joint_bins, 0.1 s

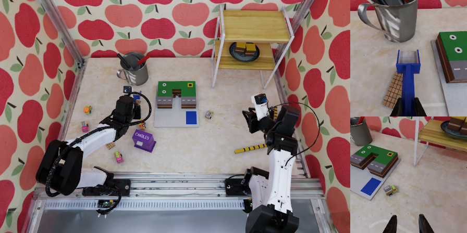R joints -20 41 36 -30 -39 -25, 260 -288 215, 80 37 -47, 41 -91 0, 27. L joints -23 75 34 5 -17 -12, 356 206 124, 82 -4 -57, -5 -100 0, 16. Camera -177 -2 968, 48 1 -87, 0 -100 -1

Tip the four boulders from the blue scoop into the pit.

128 128 128 128 128 128 77 139 128 119 142 138 134 0
